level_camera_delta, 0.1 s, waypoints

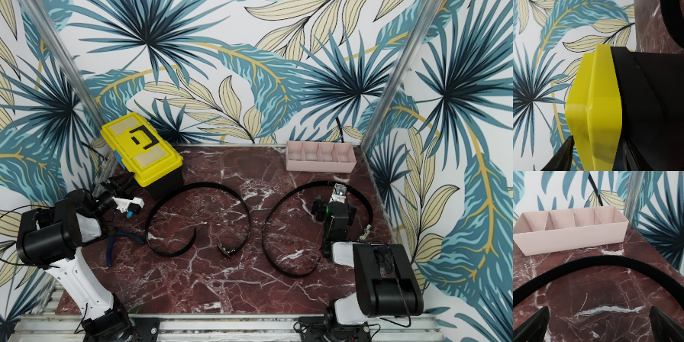R 288 792 490, 27 37 89, 96 -3 -27, 93. L -416 745 542, 57 0 82, -1 100 1, 45. Camera 894, 2 79 62, 100 -2 0

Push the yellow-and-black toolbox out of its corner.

R500500500 L513504511498506499499
